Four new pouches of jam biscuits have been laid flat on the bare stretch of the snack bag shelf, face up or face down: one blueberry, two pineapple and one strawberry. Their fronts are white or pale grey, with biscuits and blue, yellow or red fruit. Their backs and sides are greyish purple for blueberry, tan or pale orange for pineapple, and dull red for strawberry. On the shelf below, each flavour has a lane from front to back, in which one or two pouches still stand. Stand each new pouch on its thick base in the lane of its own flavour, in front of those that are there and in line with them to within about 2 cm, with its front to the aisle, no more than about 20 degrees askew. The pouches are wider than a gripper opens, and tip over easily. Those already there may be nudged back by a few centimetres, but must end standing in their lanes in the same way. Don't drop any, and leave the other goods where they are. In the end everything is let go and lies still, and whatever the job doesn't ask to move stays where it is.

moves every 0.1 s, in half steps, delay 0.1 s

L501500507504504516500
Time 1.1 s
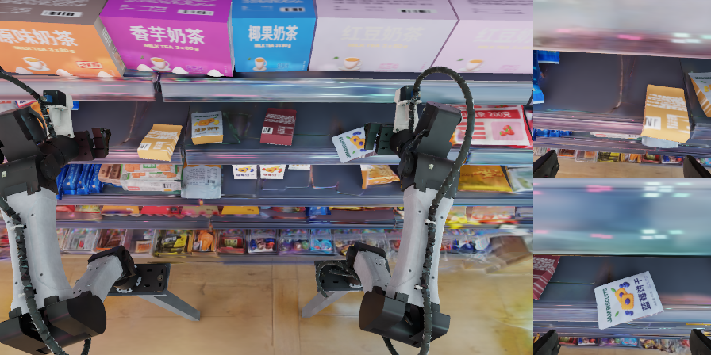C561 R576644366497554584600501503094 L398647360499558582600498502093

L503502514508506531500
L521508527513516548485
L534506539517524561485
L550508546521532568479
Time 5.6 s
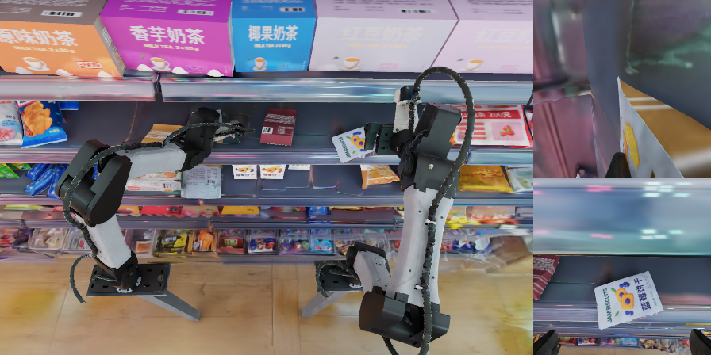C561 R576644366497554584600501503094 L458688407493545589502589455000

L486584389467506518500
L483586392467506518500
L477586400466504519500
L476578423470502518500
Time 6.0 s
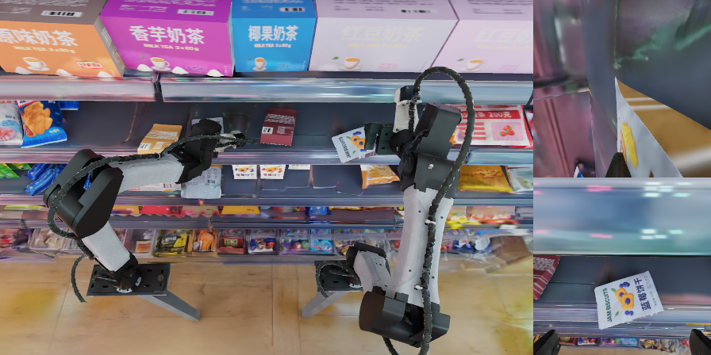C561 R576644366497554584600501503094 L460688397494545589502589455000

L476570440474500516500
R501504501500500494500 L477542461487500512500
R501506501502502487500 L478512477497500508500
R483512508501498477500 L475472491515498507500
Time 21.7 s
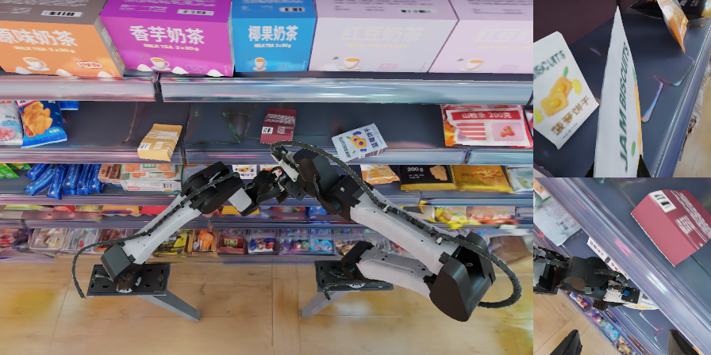C561 R522684358468567567568468566063 L534756390578536550549512414022

L506530533498502507490
L508530528
L505534517498502504490
L503536511
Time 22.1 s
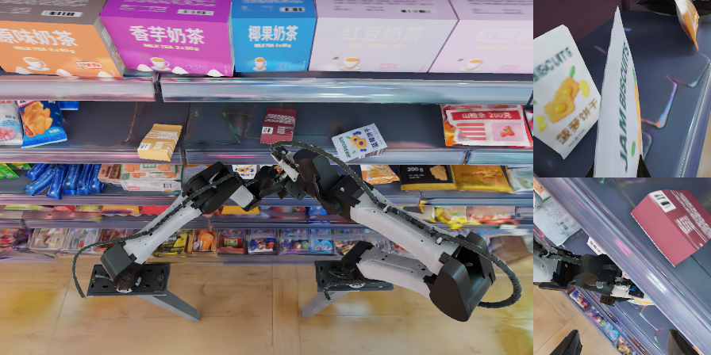C561 R522684358468567567568468566063 L535759396578536551550513414022

L500532506498500504490
L497524506500498503490
L501518499
L503518492498500504490
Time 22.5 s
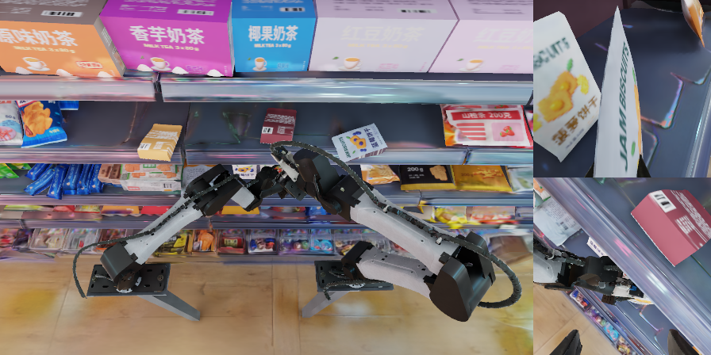C561 R522684358468567567568468566063 L536762398578536551550513414022

L499514487498502504540
L495510486499502501540
L485494487501502499527
L476478484504504499500
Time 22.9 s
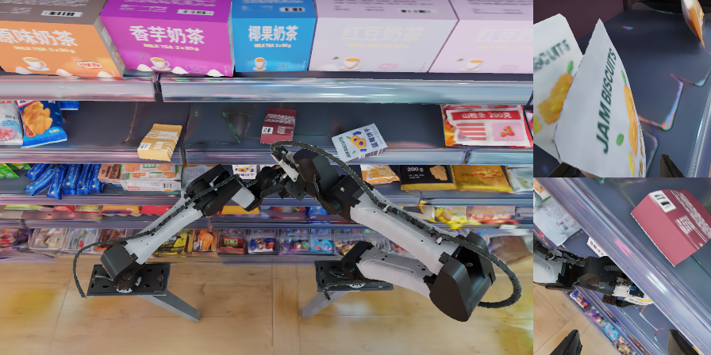C561 R522684358468567567568468566063 L536762398578535552550514415060

L462472475503502500500
L455450479506500500500
L475436482511496500493
L495434483516494502493
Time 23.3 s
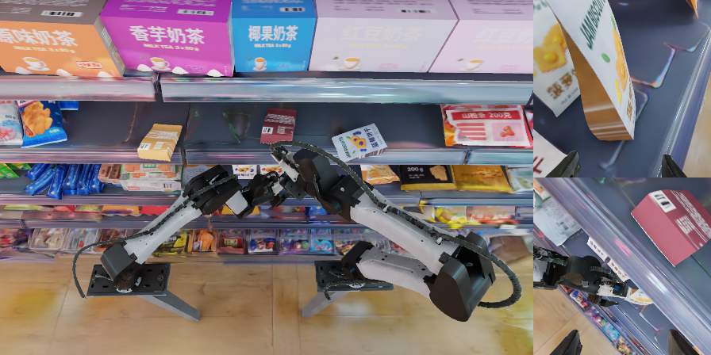C561 R522684358468567567568468566063 L527768390576541550549513414061

L523468481515494510486
L537508473512492519486
L556524474514494523486
L557538481512494524486
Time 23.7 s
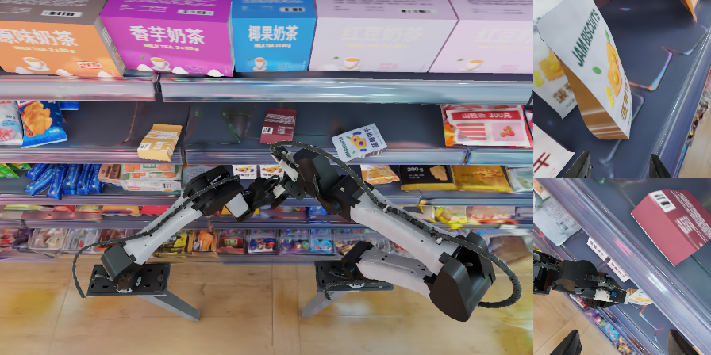C561 R522684358468567567568468566063 L530764388574540554551520416042

L538552497508492526486
L520564506505492526486
L498558524501494521486
L481544541500498517486
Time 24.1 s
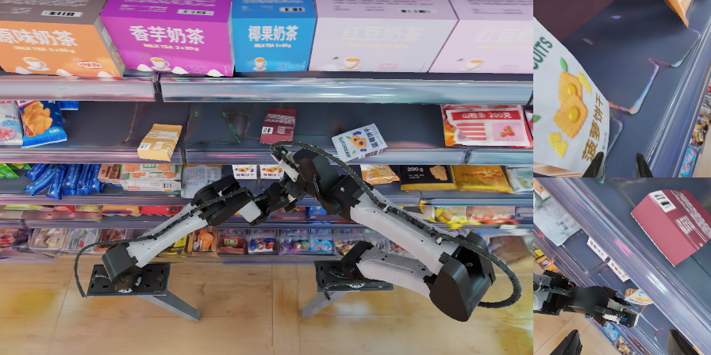C561 R522684358468567567568468566063 L540767387572539557550528418022

L469534543497498514489
L464528546497498511491
L467526537496500510494
L473526526496504510500
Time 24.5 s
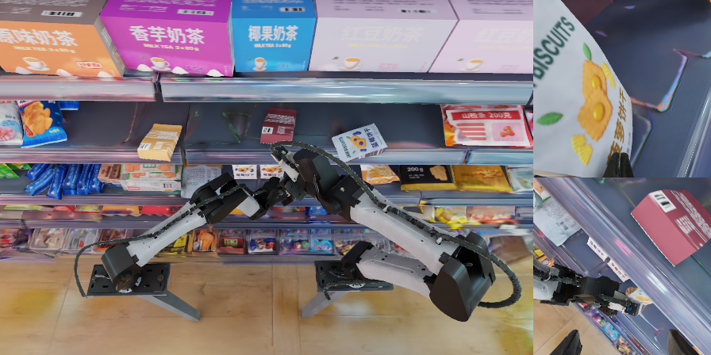C561 R522684358468567567568468566063 L537769395569540560552531420001

L475526521494504508500
L475524523494504508500
L477522525496502507500
L478520524496502507500
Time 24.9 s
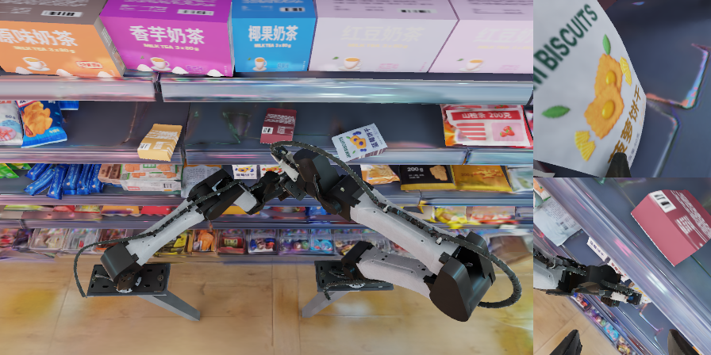C561 R522683358468567567568468566063 L534769400569540560551531420000

L489502503497498503500
L500486483499496499500
L504478455
L507462441500496497500
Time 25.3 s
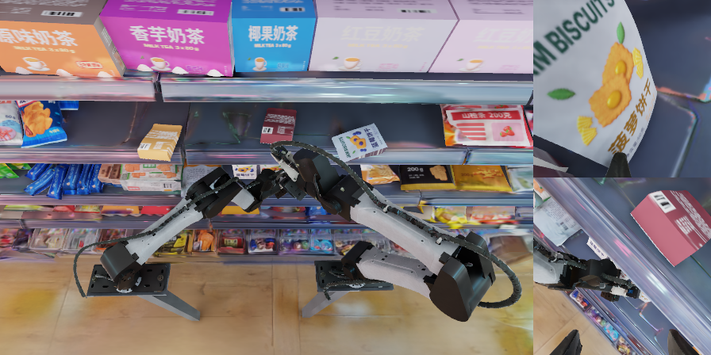C561 R522683358468567567568468566063 L530771401568541561552531420000

L517434431503498497540
L527406433507500493540
L526406455507500493533
L522424474507500493511
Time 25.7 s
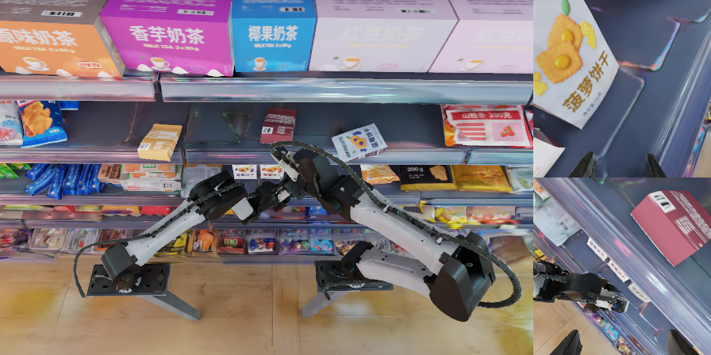C561 R522683358468567567568468566063 L529771387567546558549531419042

L513448493504498493506
L504466499
L503470503
L506468506
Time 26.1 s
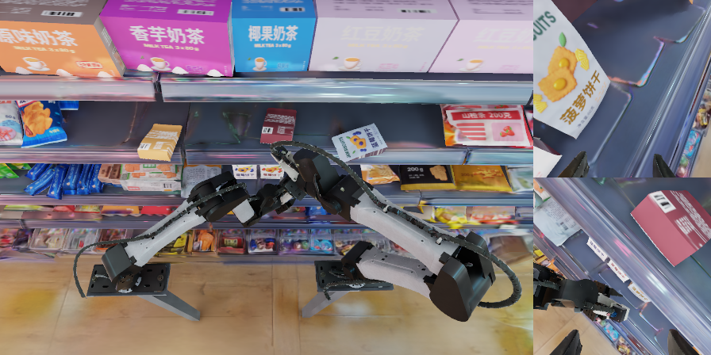C561 R522683358468567567568468566063 L531767384569544558549531418049

L506468506
L506468506
L506468506
L507472507
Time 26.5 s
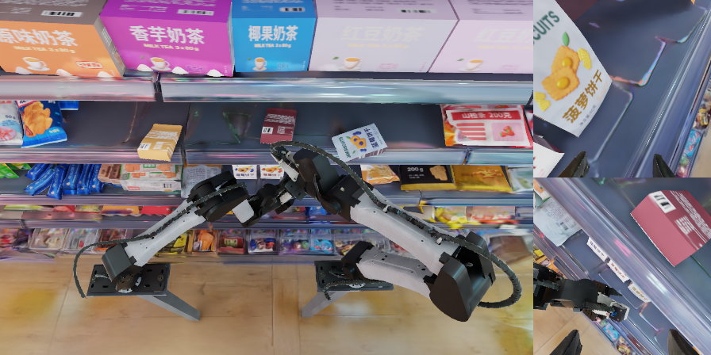C561 R522683358468567567568468566063 L531766384568544558549531419049

L504484504
hold
L497508497
L497510497
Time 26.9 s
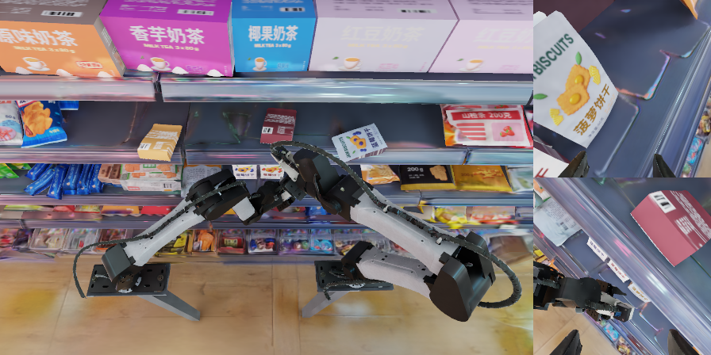C561 R522683358468567567568468566063 L532762386569542560551531420049

L497508497
L497508497
L497508497
L497508497
L497508497
L497508497
L499506499
L496492487501502504500
L493476476504506507500
L473444460500510508500
L467404454498512507500
L446374455490510501500
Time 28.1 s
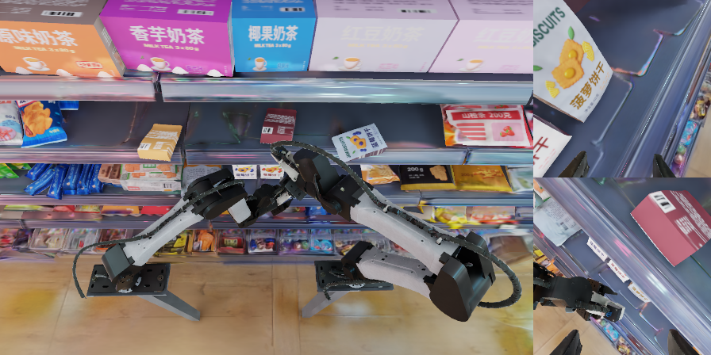C561 R522683358468567567568468566063 L526763380566549557548531418049

L432368457482506498500
L416376450476504501500
L405390450470502504500
L405396447472500505500
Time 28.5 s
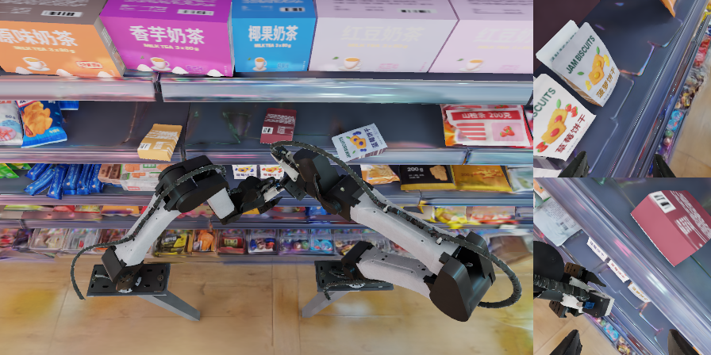C561 R522683358468567567568468566063 L513741372566554552546526415049

L409400443473500506500
L415402443477500508505
L416406442479500509505
L418406446486498511500
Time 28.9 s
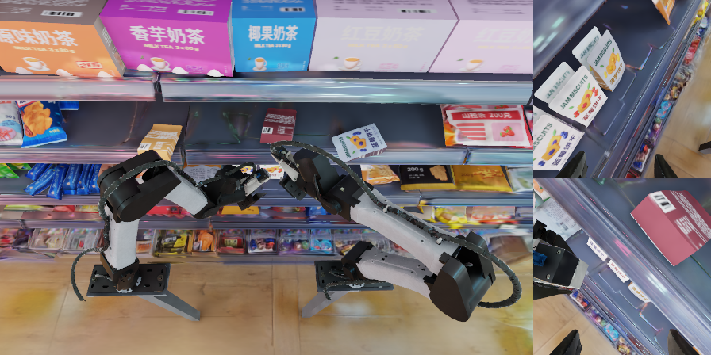C561 R522683358468567567568468566063 L499720365565558549548519414053

L415408446490496512500
L416408444493496513500
L415408443495496513500
L419390447503496509500
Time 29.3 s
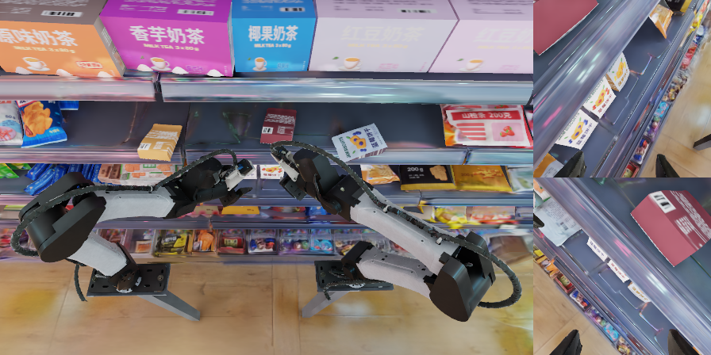C561 R522683358468567567568468566063 L488697358565556551550519415054

L422376450506496506500
R491490514509502497500 L421378449507496504500
R484478527516504493500 L418376449508496503500
R451470538530502485500 L415378446510496504505
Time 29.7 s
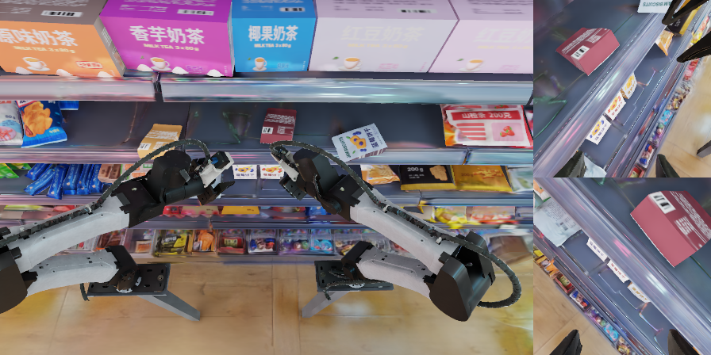C561 R521683359468567567568467565063 L477673350567549556553523418054

R424464545540498478500 L411384441508496506505
R383474537549492467500 L411382441511496503500
R362478535555490462500 L411382441511494500500
R345482529559490457507 L423398449511494497500
